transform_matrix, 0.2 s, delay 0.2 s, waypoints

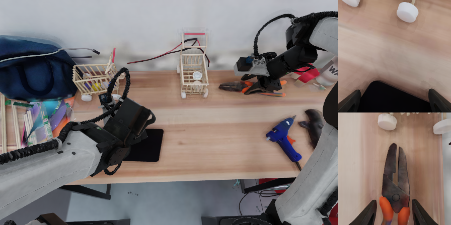R 412 -269 46, 9 46 -88, 100 -1 10, 50. L 275 136 17, 53 19 -82, 34 -94 0, 94. Camera 57 4 545, 46 -3 -89, -3 -100 2
right matrix: -0.039 0.995 0.088 0.412 0.886 -0.007 0.464 -0.269 0.463 0.096 -0.881 0.046; gripper: 0.050
left matrix: 0.775 0.339 0.534 0.275 0.279 -0.941 0.192 0.136 0.567 0.000 -0.824 0.017; gripper: 0.094

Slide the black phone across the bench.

right matrix: -0.081 0.984 0.162 0.443 0.888 -0.003 0.460 -0.271 0.452 0.181 -0.873 0.039; gripper: 0.008
left matrix: 0.799 0.335 0.499 0.234 0.284 -0.942 0.178 0.122 0.530 0.000 -0.848 0.015
